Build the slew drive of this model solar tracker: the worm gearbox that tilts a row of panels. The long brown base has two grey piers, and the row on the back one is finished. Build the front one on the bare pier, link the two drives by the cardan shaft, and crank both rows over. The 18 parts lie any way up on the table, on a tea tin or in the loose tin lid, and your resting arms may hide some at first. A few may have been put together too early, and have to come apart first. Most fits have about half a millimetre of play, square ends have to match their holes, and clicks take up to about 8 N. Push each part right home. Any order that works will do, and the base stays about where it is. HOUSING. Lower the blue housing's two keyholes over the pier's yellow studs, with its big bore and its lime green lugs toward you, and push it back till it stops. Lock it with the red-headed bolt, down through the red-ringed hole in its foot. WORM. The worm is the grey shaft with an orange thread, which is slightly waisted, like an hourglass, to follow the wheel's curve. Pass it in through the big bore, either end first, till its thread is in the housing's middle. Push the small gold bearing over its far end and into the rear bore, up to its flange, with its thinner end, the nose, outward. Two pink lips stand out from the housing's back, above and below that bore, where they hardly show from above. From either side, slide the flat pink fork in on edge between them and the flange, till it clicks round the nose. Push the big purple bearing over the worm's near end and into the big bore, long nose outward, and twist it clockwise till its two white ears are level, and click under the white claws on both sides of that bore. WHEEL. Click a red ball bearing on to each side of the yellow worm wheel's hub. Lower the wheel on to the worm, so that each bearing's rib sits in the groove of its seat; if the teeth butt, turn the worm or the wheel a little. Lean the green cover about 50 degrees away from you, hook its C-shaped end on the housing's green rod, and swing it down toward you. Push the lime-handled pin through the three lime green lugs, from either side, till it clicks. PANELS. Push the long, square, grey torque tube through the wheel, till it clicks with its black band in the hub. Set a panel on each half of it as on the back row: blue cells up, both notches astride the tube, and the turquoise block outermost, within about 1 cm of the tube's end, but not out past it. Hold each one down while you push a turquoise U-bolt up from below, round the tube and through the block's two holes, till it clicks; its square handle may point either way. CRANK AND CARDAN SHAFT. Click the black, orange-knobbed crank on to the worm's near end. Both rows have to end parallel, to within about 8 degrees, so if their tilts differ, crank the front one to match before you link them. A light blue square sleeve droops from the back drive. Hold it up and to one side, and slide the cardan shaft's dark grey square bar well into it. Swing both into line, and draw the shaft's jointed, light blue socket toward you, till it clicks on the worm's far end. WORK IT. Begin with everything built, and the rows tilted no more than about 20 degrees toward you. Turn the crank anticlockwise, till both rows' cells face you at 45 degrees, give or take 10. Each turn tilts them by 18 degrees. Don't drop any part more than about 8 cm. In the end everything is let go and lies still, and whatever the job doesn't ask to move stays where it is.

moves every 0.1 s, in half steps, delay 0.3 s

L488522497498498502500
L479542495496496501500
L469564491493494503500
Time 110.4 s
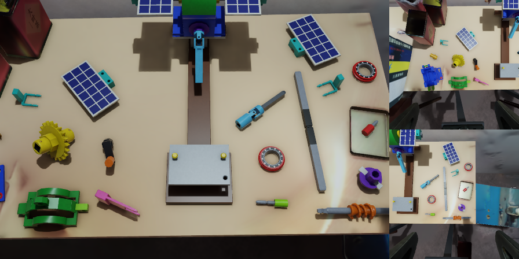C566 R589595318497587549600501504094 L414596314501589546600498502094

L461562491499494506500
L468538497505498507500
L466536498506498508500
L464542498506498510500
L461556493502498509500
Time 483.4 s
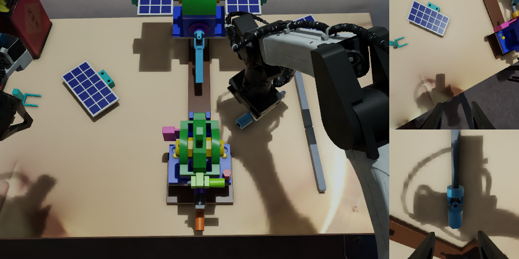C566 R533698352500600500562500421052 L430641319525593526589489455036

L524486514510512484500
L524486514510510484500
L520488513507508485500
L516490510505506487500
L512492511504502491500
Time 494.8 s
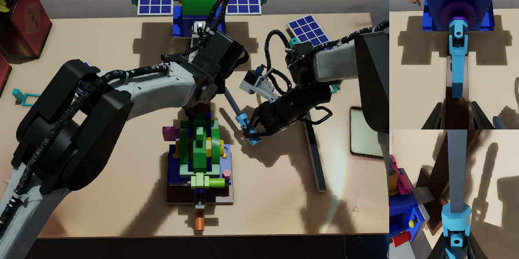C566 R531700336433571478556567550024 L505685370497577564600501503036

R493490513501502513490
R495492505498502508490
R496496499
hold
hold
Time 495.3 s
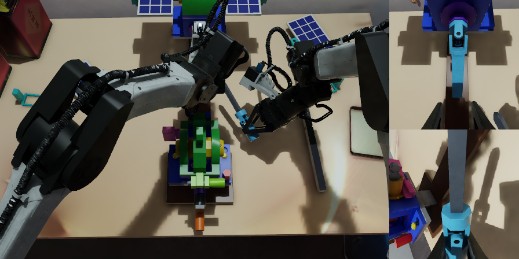C566 R530699339430568480552569550024 L505685370497577564600501503036

hold
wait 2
L500512510498502500500
L501524521496502499500
L501532523
L495546513493504503500
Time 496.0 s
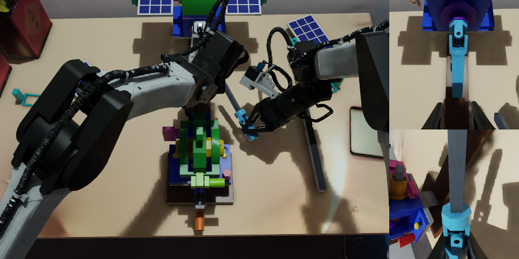C566 R530698338429567479551570550024 L505685370497576564600501503036

L484550507491504504500
L484546509491504504500
L489540514493502503500
L491536514495502503500
L490538510493502503500
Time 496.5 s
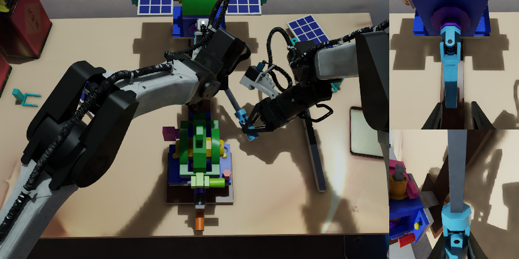C566 R530698338429567479551570550024 L507688373499576565600499503036

L488540506493504505500
L487534503493504505500
L487534503493502505500
L487534503493502505500
L488534506493502505500
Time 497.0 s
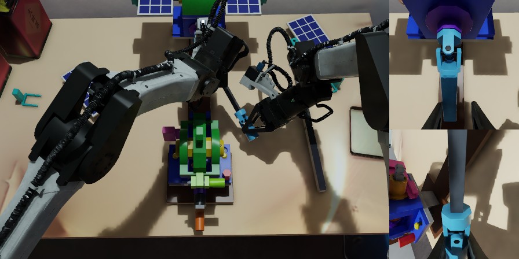C566 R530698338429567479551570550024 L507691377500576565600498502036

L484534498493502505500
L483532494490502506500
L483530492490502506500
L486528491490502506500
L484530490490502506500
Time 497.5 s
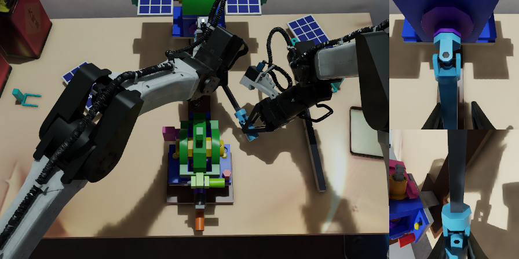C566 R530698338429567479551570550024 L508692379500575566600498503036

L484530490490502506500
L484528490493502505500
L487520493495502505500
L493510494
L497506493
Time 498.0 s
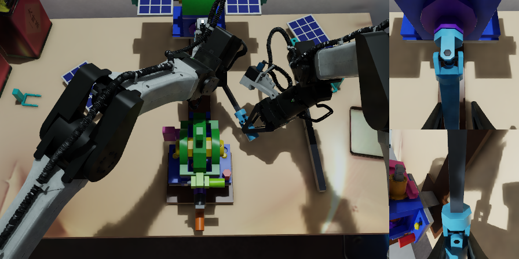C566 R530698338429567479551570549024 L507694379499576564600499502036

L497506493
L497506493
L499506494
L499506496
L501504496
L501502496
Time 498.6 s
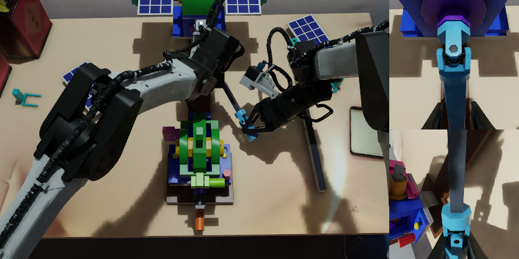C566 R530698338429567479551570549024 L506695379499577563600500501036

hold
hold
L502496502
L502496502
L502496502
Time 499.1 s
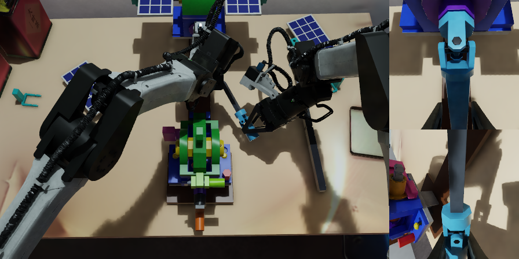C566 R530698338429567479552570549024 L505696378498578563600501501036

L502496502
L502496502
L502496502
L502496502500500498464
L502496502500500498464
L502496502500500498484
L502496500500500498484
L502496500500500498484
hold
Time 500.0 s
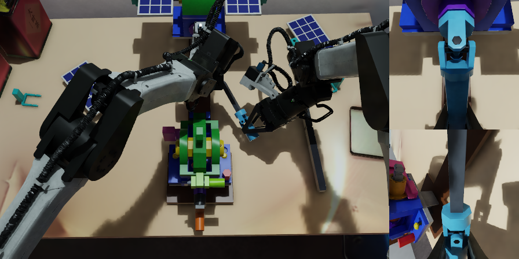C566 R530698338429567479552570549024 L505696378498578563600501502018

hold
hold
L502498500
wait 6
L508494500495498485490
L517492498493496470490
L521488497489494459490
L526484496484494451490
L526482496481494447490
L526480496482494445490
L526478496482494445490
L526476496482492445490
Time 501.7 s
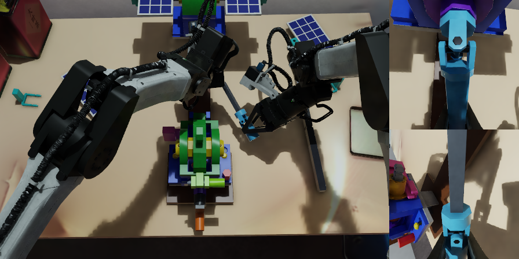C566 R530699338429567479552570549024 L508695377510579560598483505018

L525474498480492444490
L523472497480492444490
L523472497480492444490
L521470499480492444490
L516476500485494458490
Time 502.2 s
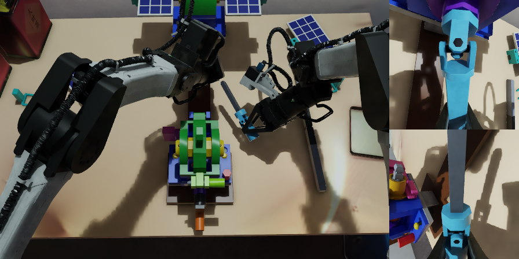C566 R530699338429567479552570549024 L512692377533578554588454512018

L510482500490498473490
L506488501493498484490
L504492501496500491490
L502494500497500493490
L502494500497502495490
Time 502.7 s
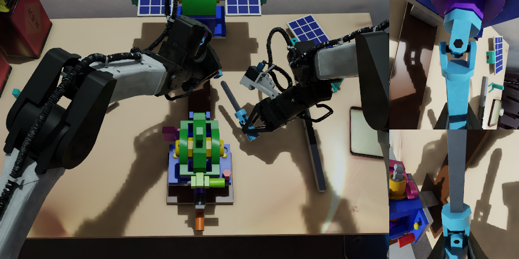C566 R530699338429567479552570549024 L515689376549572550574436520018

L502494500497502495490
L502494500497502495490
L502494500497502495490
L502494500497502495490
L502494500
L502494500
L502494500
L502494500
R500502502 L502494500
R500506502502500502490 L502494500
R497506505 L502494500
R493508511501500504490 L502494500
R491504514 L502494500
R491498514 L502494500
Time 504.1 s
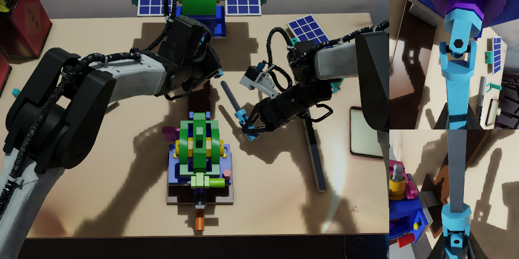C566 R530699338429567479552570549024 L515689376550571550573434521018

R492496506 L502496500
R496496501 L502494500
R496498499 L502496500
R497498497 L502496500
R497498497 L502496500
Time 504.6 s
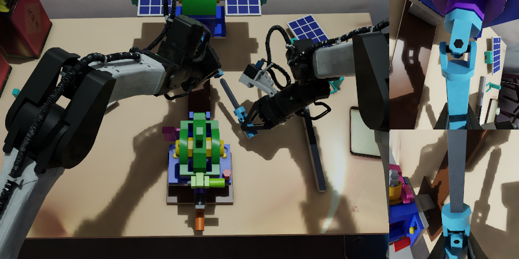C566 R530700341429567480551569550024 L515689376550571550572434521018

R497496497 L502496500
R496496499 L502494500
R496496499 L502494500
R496496499 L502496500
R496496499 L502494500
R498498500 L502496500
L502496500
L502496500
L502496500
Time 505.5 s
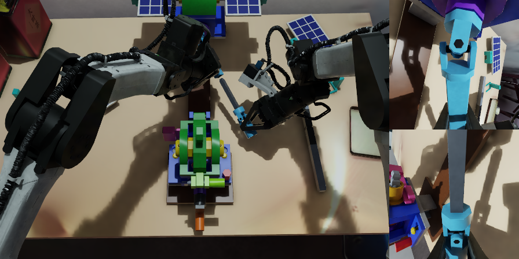C566 R529700341428566480551570550024 L515689376550571549572434521018

R500498502 L502496500
R499496504500498498490 L502496500
R497496503 L502496500
R499498504 L502496500
R500500500 L502496500
L502496500
R498502498 L502496500
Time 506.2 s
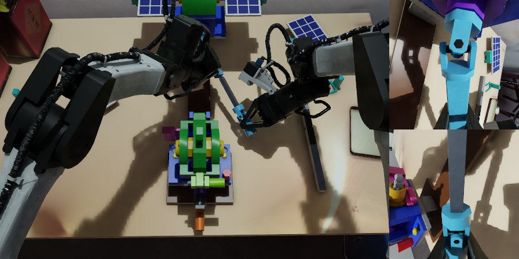C566 R529699342427566480550570550024 L515689376551571549572434521018

L502496500
L502496500
R498502500 L502496500
L502496500
L502496500
R500502500 L502496500
R500502502 L502496500
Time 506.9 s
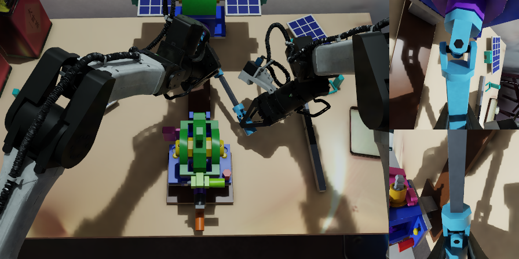C566 R529699342428566480550571550024 L515689376551571549572434521018

L502496500
R500500502 L502496500
R500500502 L502496500
R499500504 L502496500
R499500506 L502496500
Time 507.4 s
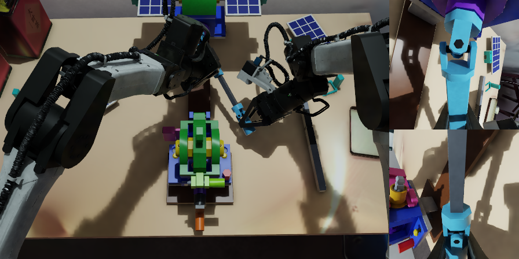C566 R528699342428566480550571550024 L515689376551571549572434521018

R498500508 L502496500
R498498510 L502496500
R495498511 L502496500
R496498509 L502496500
R498498508 L502496500
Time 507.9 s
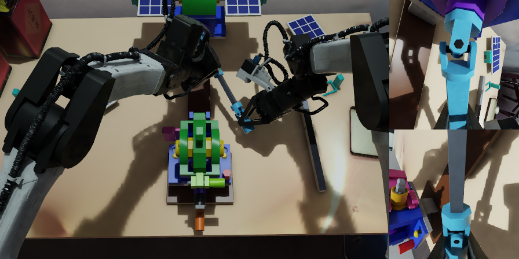C566 R528698343428566480550570550024 L515689376551571549572434521018

L502496500
L502496500
L502496500
L502496500
L502496500
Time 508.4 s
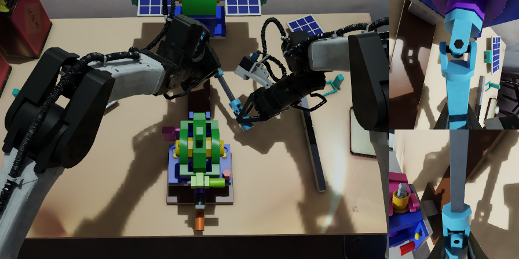C566 R527698345428566479550570551024 L515689376551571549572434521018

L502496500
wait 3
L502496500
L502496500
L502496500
L502496500
R497498505502500500490
R495494511
R495492515503502503490
R492490517
R491492514
R490490516
R491494510500500500490
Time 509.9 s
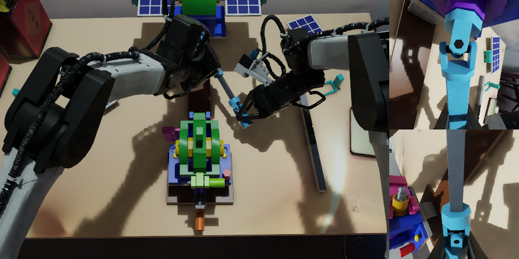C566 R527697346428567480551570550024 L515689376551571549571433521018

R491498510
R492498508
R494498507
R496498507
R497498505
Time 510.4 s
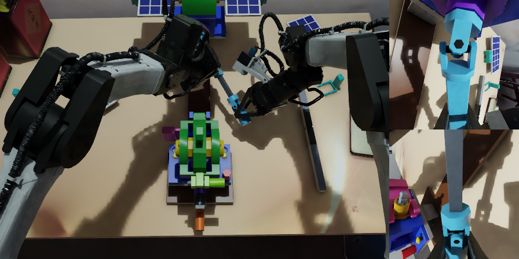C566 R526697347428567480551570549024 L515689376551571549571433521018

R497498505
R499498506
R499498506
R499498506
R497498505
R499498506
R499498506
R499498506
R499498506
R499498506 L500500502502500500523
R499498504 L500500500502500500523
L500500502502500500519
L499498506
R501498496 L491490502
